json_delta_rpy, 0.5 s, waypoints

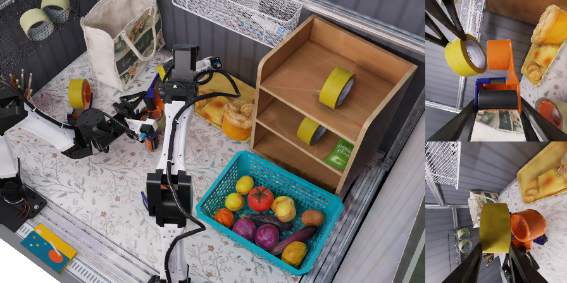R 457 -3 322, 60 59 -54, -22 -53 -82, 42. L 392 72 204, 98 -19 6, 1 -26 -97, 60. Camera -249 -593 1248, 49 33 -81, 55 -83 -1

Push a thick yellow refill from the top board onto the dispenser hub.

{"right": {"position": {"x": 1.1, "y": 10.3, "z": 3.7}, "rotation": {"roll": 2.7, "pitch": -1.8, "yaw": 1.4}, "grip": 0.00}, "left": {"position": {"x": 0.1, "y": 0.0, "z": -0.2}, "grip": 0.21}}
